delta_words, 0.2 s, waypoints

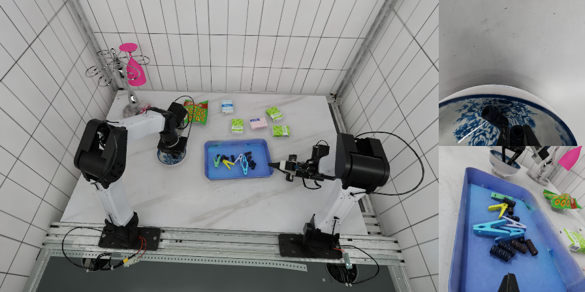R 198 782 452, -93 18 30, 19 -46 87, 0. L -179 787 512, 3 99 10, 98 -1 -17, 12. Camera 833, -1 82 57, 100 1 0

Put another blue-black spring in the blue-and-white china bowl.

R right 1 down 11 tipnear 2 cw 1 tipright 3 L right 1 up 17 near 1 tipaway 0 open 10
